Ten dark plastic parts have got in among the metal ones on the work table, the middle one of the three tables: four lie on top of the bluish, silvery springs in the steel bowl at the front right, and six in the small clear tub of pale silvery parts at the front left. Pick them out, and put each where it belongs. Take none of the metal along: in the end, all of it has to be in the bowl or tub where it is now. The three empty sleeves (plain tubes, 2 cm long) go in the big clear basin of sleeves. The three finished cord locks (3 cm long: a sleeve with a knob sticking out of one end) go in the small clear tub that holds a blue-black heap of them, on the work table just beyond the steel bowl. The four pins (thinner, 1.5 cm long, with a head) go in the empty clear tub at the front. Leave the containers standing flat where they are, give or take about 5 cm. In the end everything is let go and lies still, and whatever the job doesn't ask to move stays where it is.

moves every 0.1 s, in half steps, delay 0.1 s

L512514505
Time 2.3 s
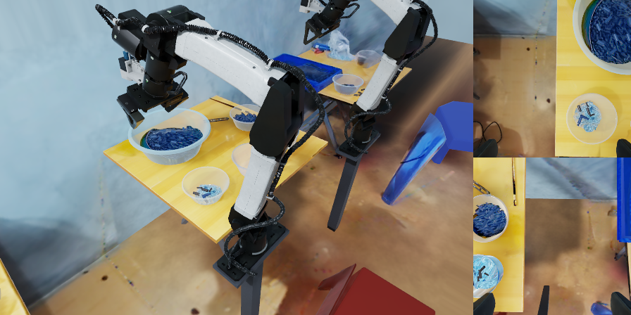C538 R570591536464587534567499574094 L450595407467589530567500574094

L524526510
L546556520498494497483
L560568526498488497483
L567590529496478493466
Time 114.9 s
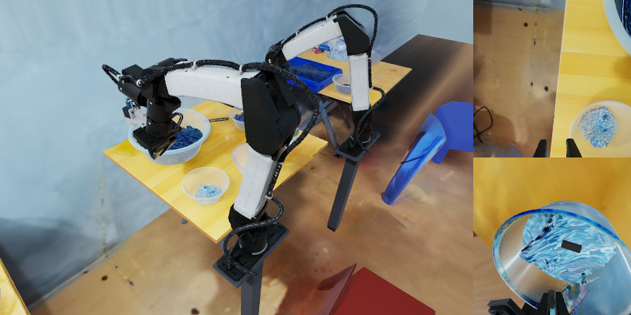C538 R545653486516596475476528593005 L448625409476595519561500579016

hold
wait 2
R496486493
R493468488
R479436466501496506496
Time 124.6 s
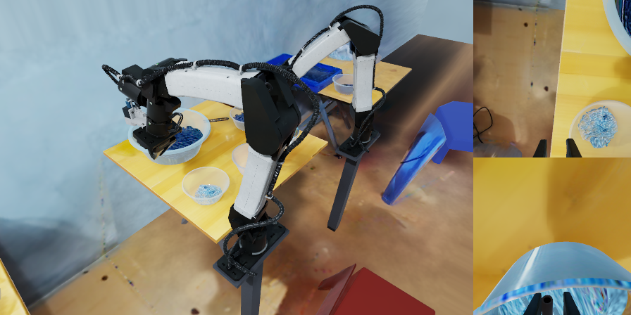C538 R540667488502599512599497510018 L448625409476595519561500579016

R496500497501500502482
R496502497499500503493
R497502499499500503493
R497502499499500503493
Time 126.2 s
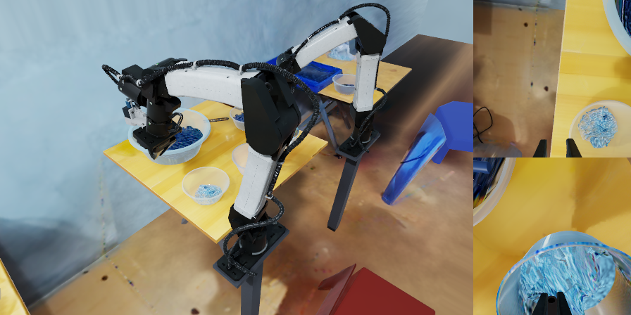C538 R538657489499599513600500509008 L448625409476595519561500579016

R504472500
R503472498
R502474499
R502484499
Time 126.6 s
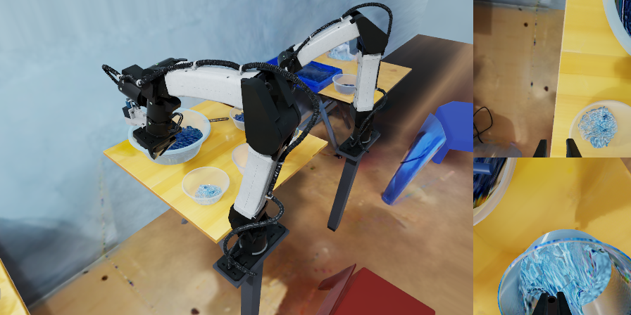C538 R539654489498599513600501509008 L448625409476595519561500579016

R502496499
R503502498
hold
hold
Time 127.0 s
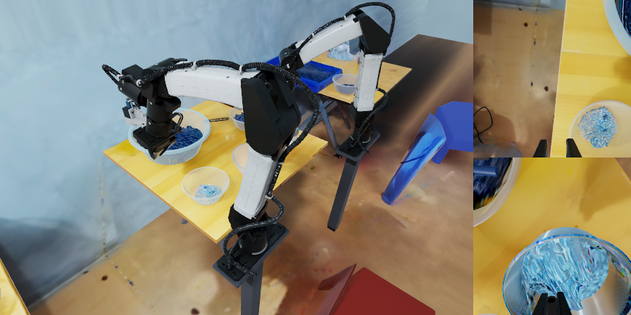C538 R539653489497599513600502509008 L448625409476595519561500579016

hold
R486490499
R471478498
R430464493500498504493
R400466489499496507493
R378474486500494516493
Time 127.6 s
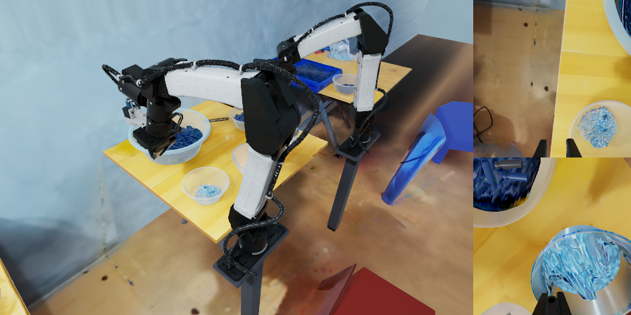C538 R531646488492599513599507509008 L448625409476595519561500579016

R370478485502492524493
R373484486502490533493
R369488486505490541493
R366492490506488547493
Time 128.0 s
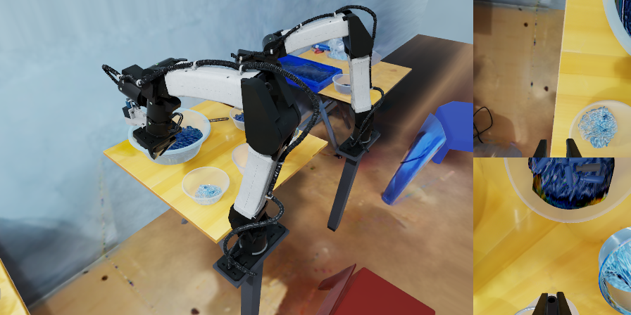C538 R513640486479597513597519512008 L448625409476595519561500579016

R358490492506488552493
R349488493508486555493
R345486493510486559493
R335486491513486559493
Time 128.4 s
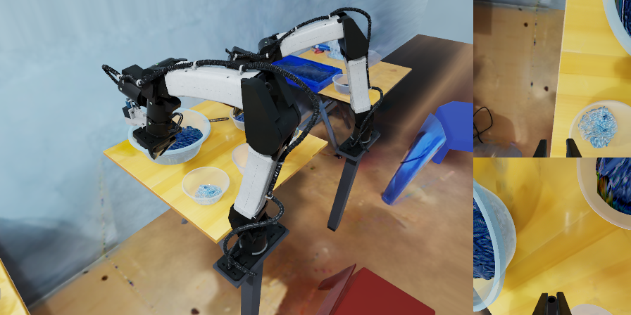C538 R497639485460591512591539515008 L448625409476595519561500579016

R329484490514488561493
R311488489514490561493
R300490490514490558493
R301508492513494548493
